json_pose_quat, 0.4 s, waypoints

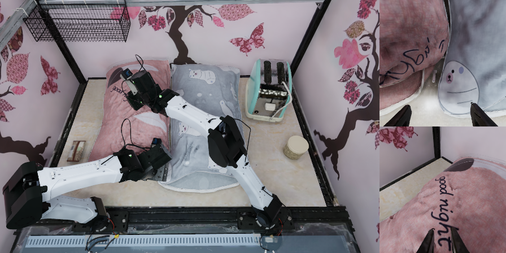R 444 201 207, 59 63 -50, 74 -68 2, 20. L 173 98 76, 42 -12 -90, -22 -98 2, 70. Camera -175 -39 869, 57 1 -82, -1 -100 -2
{"right": {"position": [0.444, 0.201, 0.207], "rotation": [0.195, -0.790, -0.352, -0.463], "gripper": 0.020}, "left": {"position": [0.173, 0.098, 0.076], "rotation": [0.036, 0.970, -0.104, 0.219], "gripper": 0.070}}

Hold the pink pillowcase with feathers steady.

{"right": {"position": [0.439, 0.215, 0.198], "rotation": [0.211, -0.784, -0.363, -0.457]}, "left": {"position": [0.175, 0.107, 0.074], "rotation": [0.015, 0.969, -0.097, 0.228]}}
